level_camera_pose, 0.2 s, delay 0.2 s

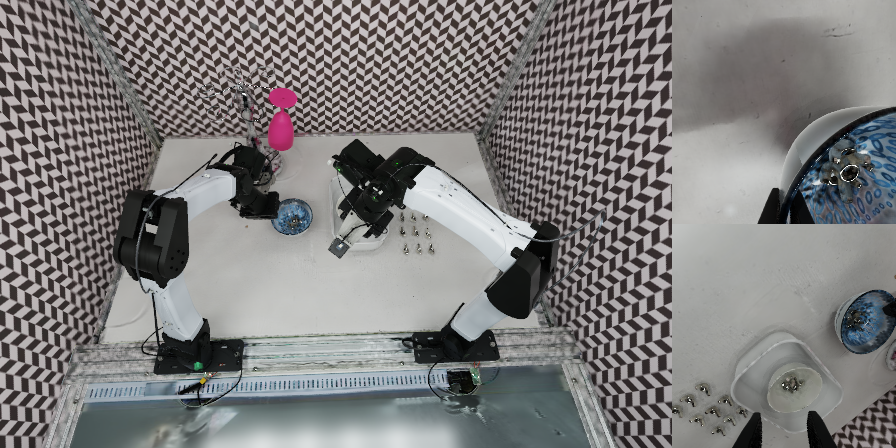R 46 666 410, -25 96 16, -80 -29 53, 30. L -167 818 539, 31 93 19, 95 -29 -12, 8. Camera 891, 1 85 53, 100 -1 0
R511667353475596516420471553030 L458704385531593519595471488008

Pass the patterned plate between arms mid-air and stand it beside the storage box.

R512667352477596515419472552030 L458709383530594514595471488000
